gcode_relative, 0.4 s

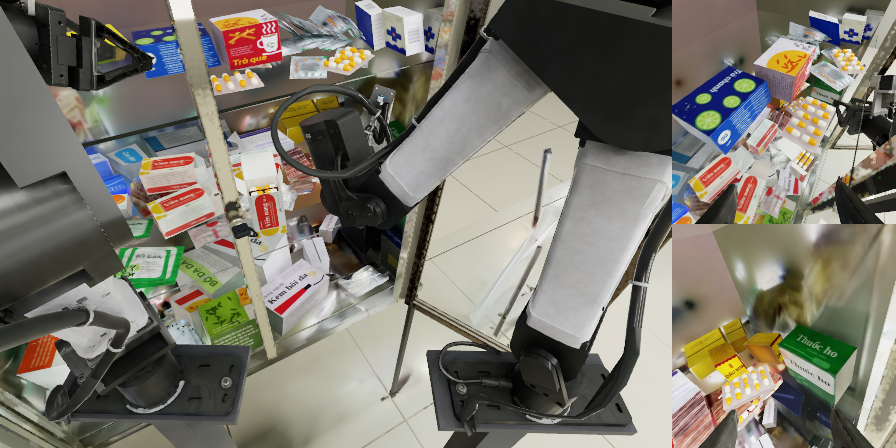R 351 -38 143, 95 -23 -20, -27 -94 -20, 60. L 233 251 329, 74 -51 -43, -56 -83 3, 65. Camera -186 2 482, 72 2 -70, 2 -100 0

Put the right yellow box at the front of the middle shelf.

T1 G91 G1 X42.1 Y16.0 Z-26.2 A-1.9 B-0.2 C0.1 S59.0
T2 G91 G1 X0.0 Y0.0 Z0.0 A0.0 B0.0 C0.0 S65.2
